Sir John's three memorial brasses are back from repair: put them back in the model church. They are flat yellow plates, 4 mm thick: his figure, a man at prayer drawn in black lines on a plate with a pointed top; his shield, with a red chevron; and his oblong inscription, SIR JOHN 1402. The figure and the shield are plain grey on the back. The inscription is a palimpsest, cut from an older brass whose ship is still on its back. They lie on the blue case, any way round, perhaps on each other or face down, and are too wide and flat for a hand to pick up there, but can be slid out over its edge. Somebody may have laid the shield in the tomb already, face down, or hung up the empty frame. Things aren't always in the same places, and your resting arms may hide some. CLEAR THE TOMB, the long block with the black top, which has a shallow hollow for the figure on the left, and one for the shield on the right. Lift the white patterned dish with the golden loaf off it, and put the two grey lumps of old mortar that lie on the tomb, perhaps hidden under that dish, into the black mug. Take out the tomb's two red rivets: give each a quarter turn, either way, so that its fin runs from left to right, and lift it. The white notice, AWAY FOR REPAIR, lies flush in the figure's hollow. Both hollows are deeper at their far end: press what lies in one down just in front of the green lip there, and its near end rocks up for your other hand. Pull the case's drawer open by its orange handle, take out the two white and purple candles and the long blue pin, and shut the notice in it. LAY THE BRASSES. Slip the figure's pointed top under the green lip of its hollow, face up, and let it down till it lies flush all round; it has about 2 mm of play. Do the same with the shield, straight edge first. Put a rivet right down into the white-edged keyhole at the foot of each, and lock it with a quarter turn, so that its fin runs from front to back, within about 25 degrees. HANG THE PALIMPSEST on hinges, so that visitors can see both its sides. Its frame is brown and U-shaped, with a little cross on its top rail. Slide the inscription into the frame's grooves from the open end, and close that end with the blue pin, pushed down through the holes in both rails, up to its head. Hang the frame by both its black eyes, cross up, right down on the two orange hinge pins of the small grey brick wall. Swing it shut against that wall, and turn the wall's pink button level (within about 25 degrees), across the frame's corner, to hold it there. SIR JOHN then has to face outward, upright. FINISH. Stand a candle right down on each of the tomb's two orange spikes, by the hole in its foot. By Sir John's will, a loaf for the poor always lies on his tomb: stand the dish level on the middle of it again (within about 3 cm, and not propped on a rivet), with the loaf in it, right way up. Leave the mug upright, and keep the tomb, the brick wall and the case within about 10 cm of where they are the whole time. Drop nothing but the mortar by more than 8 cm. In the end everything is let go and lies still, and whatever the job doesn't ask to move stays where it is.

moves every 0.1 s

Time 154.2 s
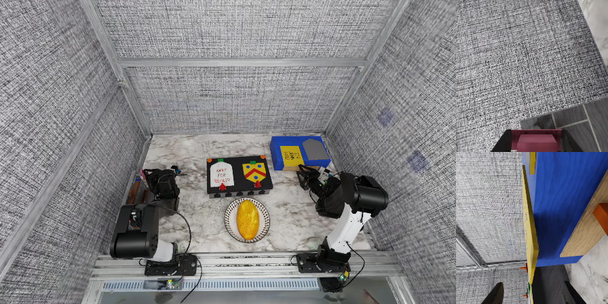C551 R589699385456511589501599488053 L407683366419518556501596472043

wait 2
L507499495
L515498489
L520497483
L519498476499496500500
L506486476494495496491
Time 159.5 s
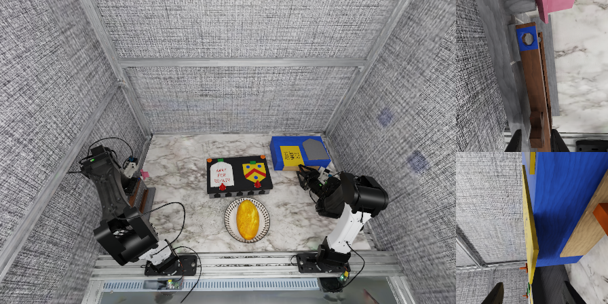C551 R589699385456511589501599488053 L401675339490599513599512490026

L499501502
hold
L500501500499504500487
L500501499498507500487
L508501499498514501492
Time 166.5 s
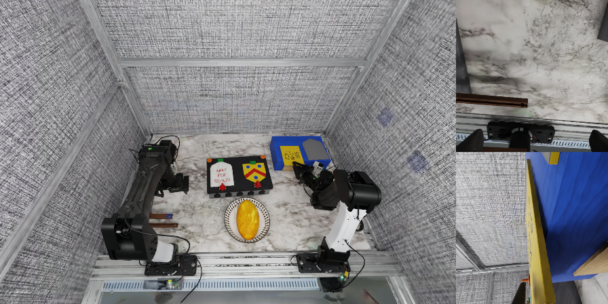C551 R584699393457510590501599489009 L446677339503600497599497513092

R500499500500500500487
hold
R500504499
R500504499
R500504499
R500504499
R500504499
R500504499
R500504499
R500504499
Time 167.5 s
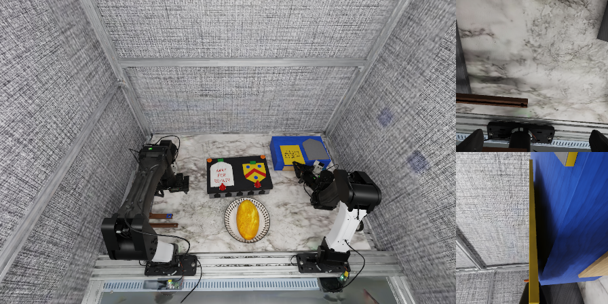C551 R584697394457509590501600491004 L446677339503600497599497513092

R500504499
R500504499
R500504499
R500504499
R500504499
R500504499
R500504499
R500504499
R500504499
R500503499
R500503499
R500503499
R500502499
R500503499
R500502499
R500502499
R500502499
R500502499
R500502499
R499502486491499500497
R498503472483497500497
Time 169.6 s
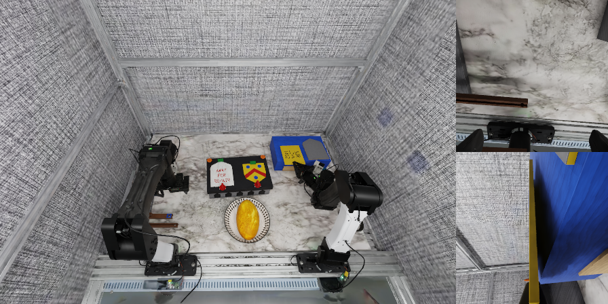C551 R583697392457511589501599488004 L446677339503600497599497513092

R496490463487495494497
R492481462493491489497
R483480460500486482497
R475478458505481477497
R466474457512477472497
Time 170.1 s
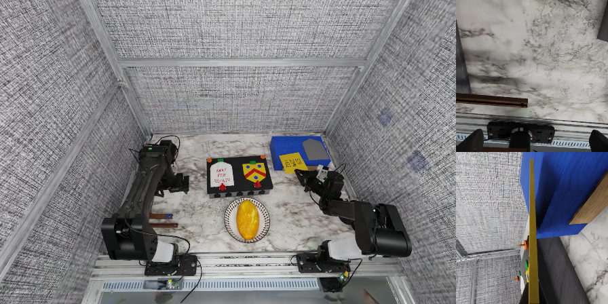C551 R580691375451528583519596479004 L446677339503600497599497513092

R460470458518473469497
R452464460526470467497
R451456463533469466497
R448452466538468468497
R448450469542468470497
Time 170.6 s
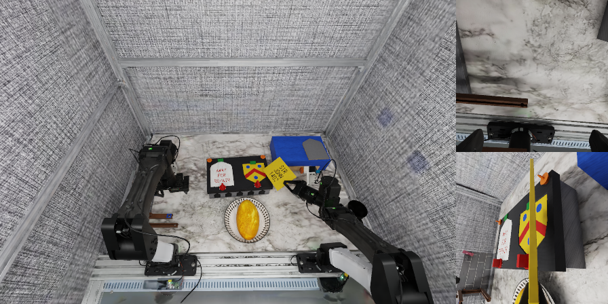C551 R561685355432535564554583512004 L446677339503600497599497513092

R446451474545469473497
R444448478547469477497
R441446480550469482497
R437449478549467486497
R437451481549468492497
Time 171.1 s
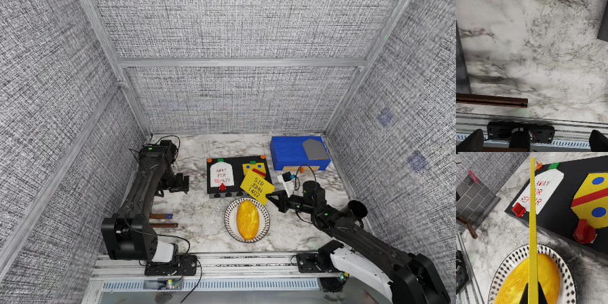C551 R539684339417539539555553565004 L446677339503600497599497513092

R435450483549468496497
R432451485549468502497
R430449485549468508497
R429455489544472512497
R429460491539474514497
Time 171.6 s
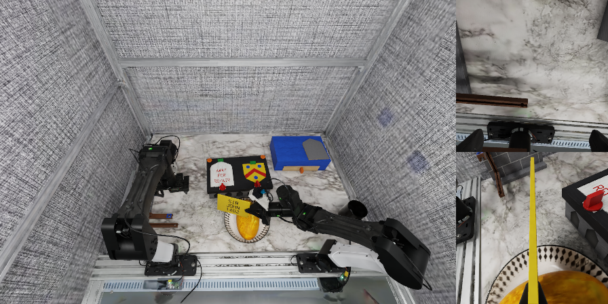C551 R516690326411544510523524594004 L446677339503600497599497513092

R430462491532480517497
R431462491527484519497
R434464495522489520497
R437467501518494520497
R441471506514497520497
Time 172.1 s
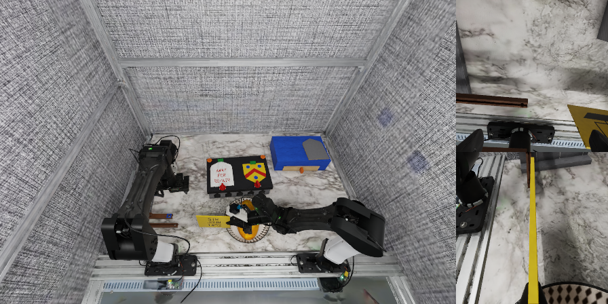C551 R497700317411546496502513599004 L446677339503600497599497513092

R444474506512498519497
R451474506510498517497
R458476505508498515497
R466462509508499518497
R470453511509500520497
